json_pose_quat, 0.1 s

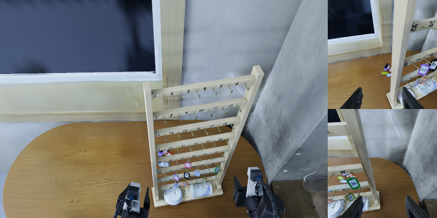R 255 -261 304, 94 6 -34, 6 -100 -1, 59. L 216 100 304, 96 -16 -22, -18 -98 -6, 59. Camera -115 1 1210, 59 1 -81, 1 -100 -1
{"right": {"position": [0.255, -0.261, 0.304], "rotation": [0.023, -0.817, -0.023, -0.576], "gripper": 0.059}, "left": {"position": [0.216, 0.100, 0.304], "rotation": [0.033, 0.775, -0.088, 0.625], "gripper": 0.059}}

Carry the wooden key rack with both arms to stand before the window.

{"right": {"position": [0.263, -0.244, 0.330], "rotation": [0.045, -0.737, -0.051, -0.672], "gripper": 0.053}, "left": {"position": [0.216, 0.074, 0.328], "rotation": [0.030, 0.719, -0.031, 0.694], "gripper": 0.052}}
